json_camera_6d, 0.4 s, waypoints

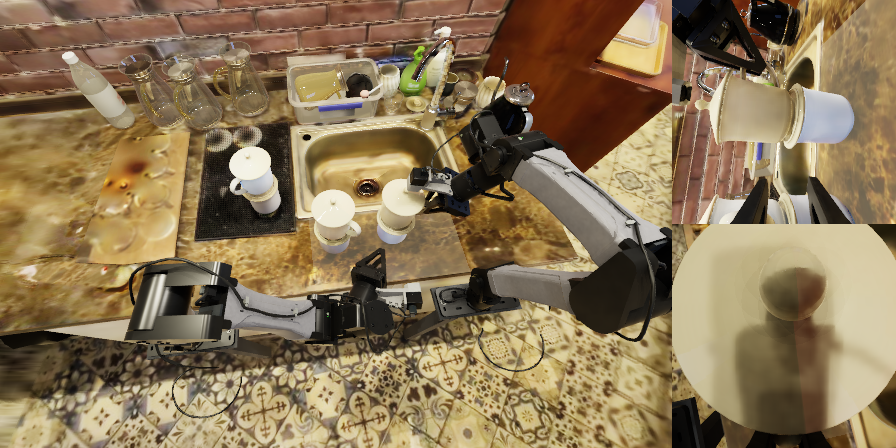R 219 -41 695, -47 35 81, 10 -89 44, 16. L 103 78 662, 45 -68 58, 12 69 71, 30. Camera 761, -1 -45 -89
{"right": {"position": [0.219, -0.041, 0.695], "rotation": [-0.878, -0.288, -0.383, 0.099, -0.891, 0.442], "gripper": 0.016}, "left": {"position": [0.103, 0.078, 0.662], "rotation": [0.886, 0.246, -0.392, 0.124, 0.689, 0.714], "gripper": 0.030}}

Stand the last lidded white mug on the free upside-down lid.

{"right": {"position": [0.221, -0.038, 0.696], "rotation": [-0.882, -0.290, -0.372, 0.099, -0.884, 0.456], "gripper": 0.036}, "left": {"position": [0.103, 0.078, 0.662], "rotation": [0.886, 0.246, -0.392, 0.125, 0.689, 0.714], "gripper": 0.030}}
